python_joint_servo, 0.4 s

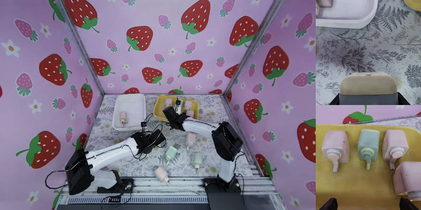R joints 42 110 76 -16 45 39, 431 -79 138, 81 -22 -54, -25 -97 1, 74. L joints -57 77 56 -54 -34 -61, 222 138 145, 57 13 -81, 16 -99 -5, 55. Camera -115 57 889, 64 0 -77, 0 -100 -1
right.servo_j([0.732, 1.925, 1.327, -0.278, 0.784, 0.680])
right.gripper.move(0.074)
left.servo_j([-1.000, 1.345, 0.973, -0.951, -0.596, -1.062])
left.gripper.move(0.055)

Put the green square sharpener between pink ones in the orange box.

right.servo_j([0.790, 1.739, 1.153, -0.415, 0.765, 0.785])
right.gripper.move(0.076)
left.servo_j([-0.876, 1.460, 1.131, -0.838, -0.502, -0.815])
left.gripper.move(0.044)
